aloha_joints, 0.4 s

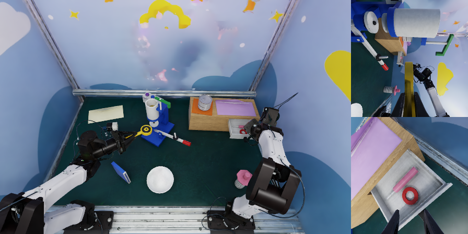R joints -22 86 64 -30 -5 29, 373 -452 168, 61 -17 -78, -65 -66 -37, 34. L joints -13 65 26 32 42 -87, 297 119 232, 56 -82 -10, 8 -7 99, 13. Camera -131 -47 880, 63 -2 -77, -1 -100 2
[-0.226, 1.140, 0.446, 0.551, 0.739, -1.514, 0.14, -0.392, 1.501, 1.122, -0.520, -0.090, 0.501, 0.36]

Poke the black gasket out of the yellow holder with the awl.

[-0.529, 0.947, 0.368, 0.401, 0.304, -1.567, 0.00, -0.354, 1.674, 1.375, -0.769, -0.006, 0.764, 0.33]
